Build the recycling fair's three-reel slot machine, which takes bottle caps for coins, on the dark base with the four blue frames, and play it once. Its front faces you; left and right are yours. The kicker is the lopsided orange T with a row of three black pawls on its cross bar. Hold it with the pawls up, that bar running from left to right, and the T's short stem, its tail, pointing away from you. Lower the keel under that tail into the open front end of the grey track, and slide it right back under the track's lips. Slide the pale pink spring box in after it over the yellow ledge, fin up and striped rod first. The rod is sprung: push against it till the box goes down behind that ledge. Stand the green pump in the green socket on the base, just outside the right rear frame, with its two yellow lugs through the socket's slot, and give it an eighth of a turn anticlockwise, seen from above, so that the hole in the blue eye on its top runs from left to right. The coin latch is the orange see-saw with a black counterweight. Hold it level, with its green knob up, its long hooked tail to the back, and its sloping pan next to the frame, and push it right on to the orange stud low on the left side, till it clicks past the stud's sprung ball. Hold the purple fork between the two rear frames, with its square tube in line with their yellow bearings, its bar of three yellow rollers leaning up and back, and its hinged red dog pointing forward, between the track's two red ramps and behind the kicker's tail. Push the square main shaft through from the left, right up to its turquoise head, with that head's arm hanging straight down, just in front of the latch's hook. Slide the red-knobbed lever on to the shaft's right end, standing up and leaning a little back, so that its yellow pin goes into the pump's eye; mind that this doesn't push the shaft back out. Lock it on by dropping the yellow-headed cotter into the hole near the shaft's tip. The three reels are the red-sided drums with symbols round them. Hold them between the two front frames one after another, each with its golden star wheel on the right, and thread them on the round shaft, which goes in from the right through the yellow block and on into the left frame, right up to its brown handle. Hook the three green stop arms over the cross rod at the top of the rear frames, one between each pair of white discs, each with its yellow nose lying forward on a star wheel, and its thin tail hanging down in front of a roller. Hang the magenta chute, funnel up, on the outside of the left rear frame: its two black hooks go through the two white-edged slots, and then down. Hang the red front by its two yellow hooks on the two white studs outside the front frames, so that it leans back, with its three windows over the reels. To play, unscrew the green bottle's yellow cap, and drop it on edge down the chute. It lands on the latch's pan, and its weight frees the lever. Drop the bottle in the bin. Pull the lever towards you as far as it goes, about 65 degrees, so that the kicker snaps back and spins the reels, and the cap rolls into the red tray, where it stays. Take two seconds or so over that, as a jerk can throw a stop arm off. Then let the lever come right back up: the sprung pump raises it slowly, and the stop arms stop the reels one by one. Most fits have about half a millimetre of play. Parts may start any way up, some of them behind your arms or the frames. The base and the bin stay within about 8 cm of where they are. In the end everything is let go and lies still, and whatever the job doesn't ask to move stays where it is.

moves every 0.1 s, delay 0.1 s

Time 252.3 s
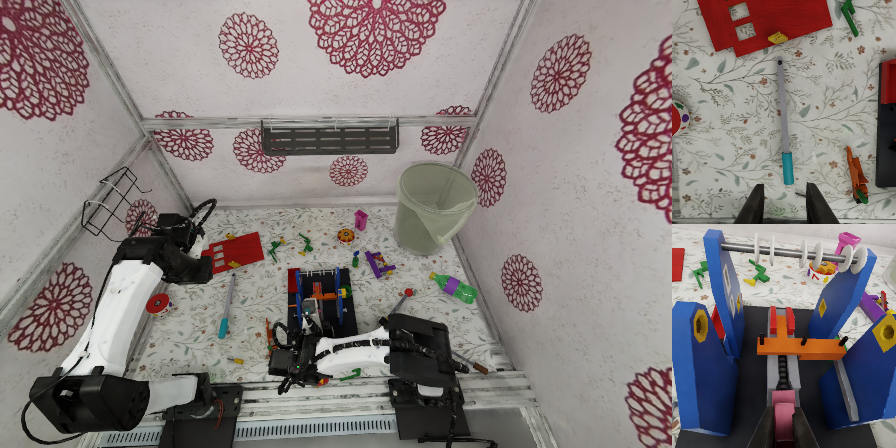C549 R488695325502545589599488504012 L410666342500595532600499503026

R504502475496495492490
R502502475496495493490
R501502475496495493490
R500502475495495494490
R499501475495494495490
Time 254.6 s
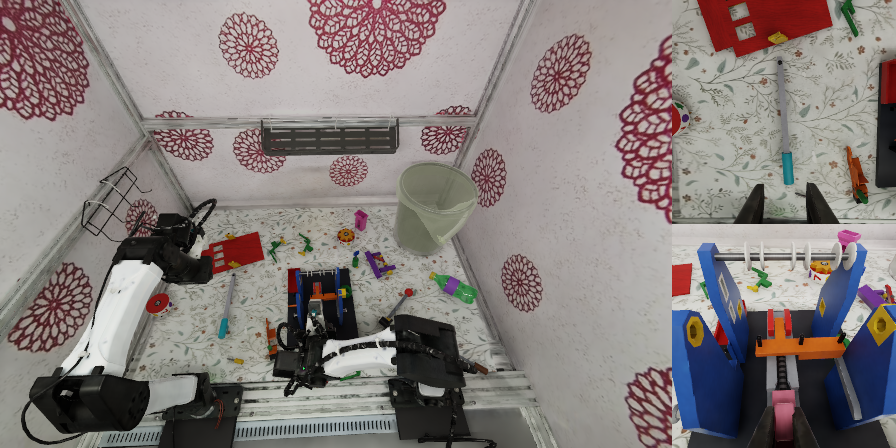C549 R488695325497543590600499503012 L410666342500595532600499503026

R501507481492494500490
R501507484492494498490
R501507487493494497490
R501507489493494496490
R501506493494495496490
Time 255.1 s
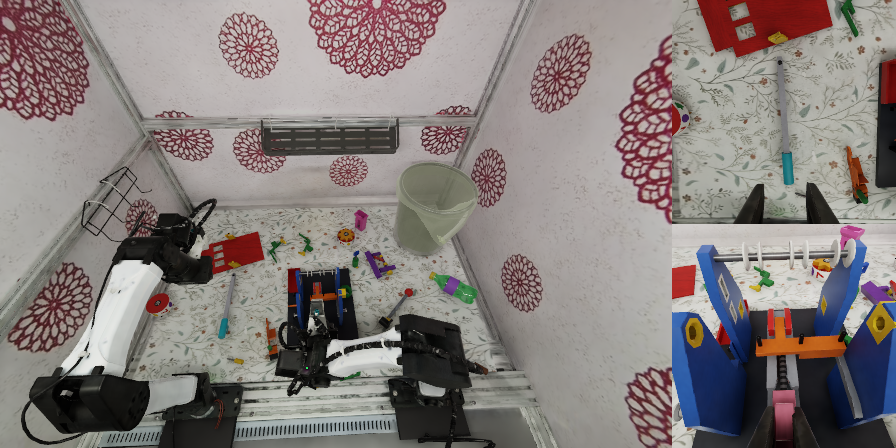C549 R488694325495544590600501505012 L410666342500595532600499503026

R501506496494496497490
R500506495495496497490
R500506494495496498490
R500506494495497498490
R500506494495497498490
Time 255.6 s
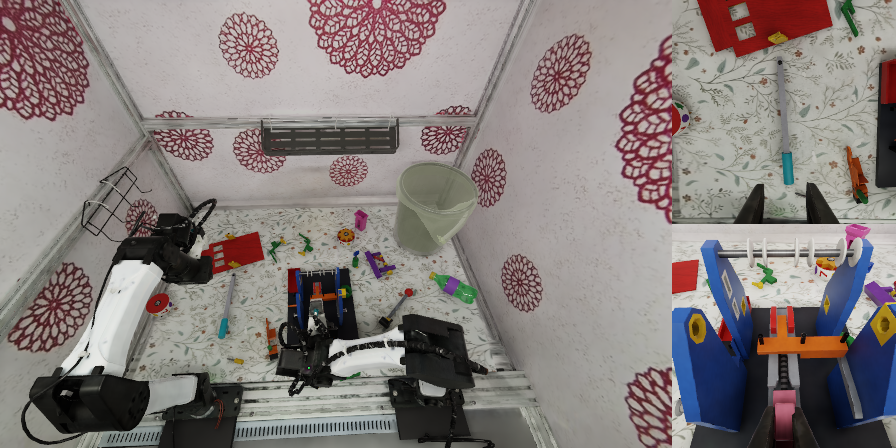C549 R488695324494545589600500507012 L410666342500595532600499503026

R500506494496497498490
R500506494496497498490
R500506494496498498490
R500505495496498499490
R500505495497498499490
